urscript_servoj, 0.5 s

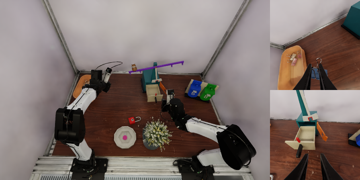R joints 30 80 34 20 19 10, 372 -153 133, 89 13 -43, 14 -99 -2, 29. L joints -5 96 72 -16 2 23, 477 252 176, 76 -11 -64, -36 -89 -27, 18. Camera -147 63 894, 62 -1 -79, 0 -100 2
servoj([0.5262, 1.4019, 0.5897, 0.3537, 0.3288, 0.1741]) # right
rq_move(176) # right
servoj([-0.0868, 1.6814, 1.2608, -0.2752, 0.0363, 0.4020]) # left
rq_move(205) # left

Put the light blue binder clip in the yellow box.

rq_move(173) # right
servoj([0.0451, 1.7366, 1.2966, -0.3105, -0.0959, 0.3118]) # left
rq_move(218) # left
